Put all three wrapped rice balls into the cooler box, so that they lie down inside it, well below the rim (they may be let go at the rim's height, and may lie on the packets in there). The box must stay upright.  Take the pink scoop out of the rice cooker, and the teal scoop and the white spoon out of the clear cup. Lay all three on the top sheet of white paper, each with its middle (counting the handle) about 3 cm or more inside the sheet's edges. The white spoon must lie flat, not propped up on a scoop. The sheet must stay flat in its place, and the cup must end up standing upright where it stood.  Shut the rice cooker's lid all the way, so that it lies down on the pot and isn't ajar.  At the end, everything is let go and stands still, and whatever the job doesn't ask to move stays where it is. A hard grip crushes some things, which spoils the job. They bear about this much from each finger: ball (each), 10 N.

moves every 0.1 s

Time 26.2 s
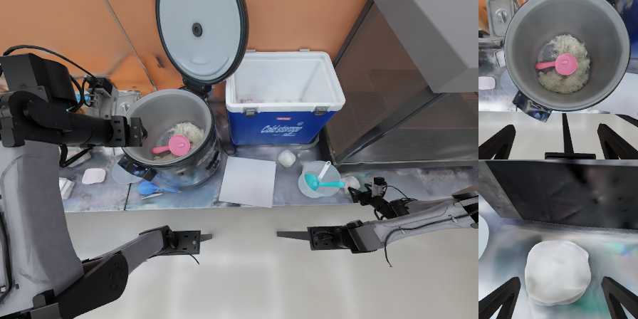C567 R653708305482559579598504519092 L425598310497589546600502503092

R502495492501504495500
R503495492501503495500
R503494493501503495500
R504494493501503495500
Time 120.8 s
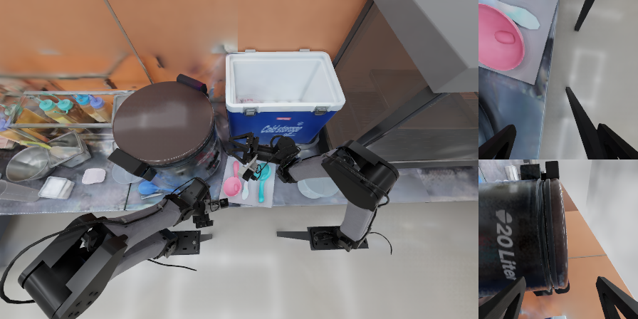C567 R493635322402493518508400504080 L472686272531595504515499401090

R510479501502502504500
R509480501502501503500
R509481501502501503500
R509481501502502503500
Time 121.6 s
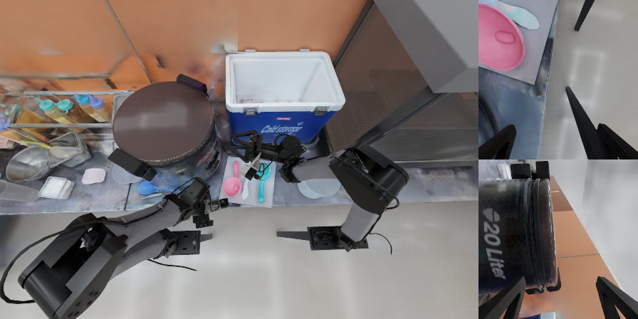C567 R495630321402490519511401502080 L472686272531595504515499401090

hold
hold
hold
hold
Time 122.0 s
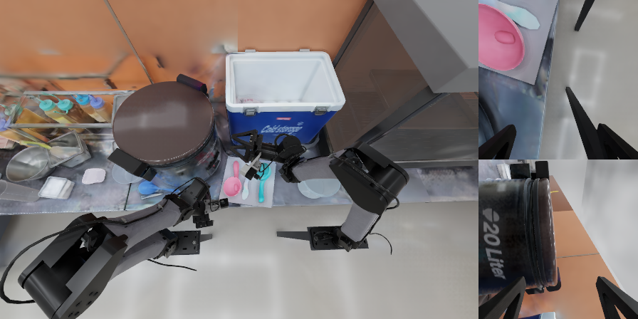C567 R495630321402490519511401502080 L472686272531595504515499401090

hold
hold
hold
hold
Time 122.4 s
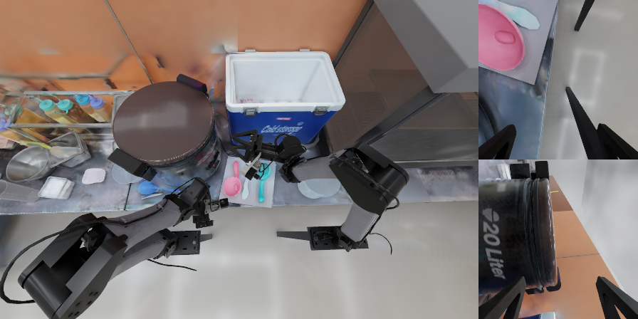C567 R495630321402489519511401502080 L472686272531595504515499401090

hold
hold
hold
hold
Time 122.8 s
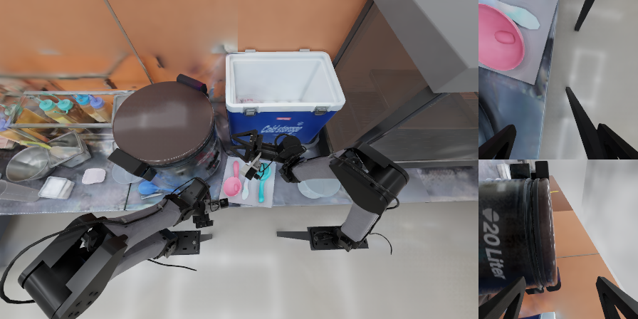C567 R495630321402489519511401502080 L472686272531595504515499401090

done
